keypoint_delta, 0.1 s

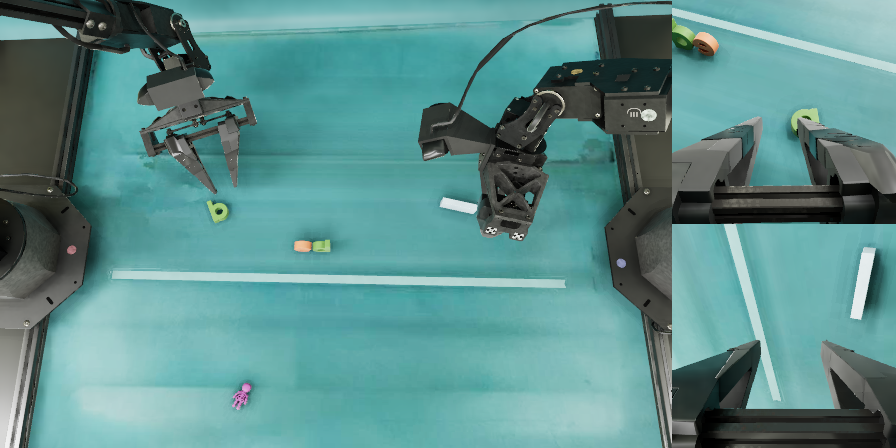R 196 611 178, -8 94 -34, 21 35 91, 36. L -168 639 242, 28 49 -82, -95 0 -32, 21. Camera 692, -1 96 27, 100 1 0

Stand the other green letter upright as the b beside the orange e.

R500500500499498496501501504 L478507504503501501511500507
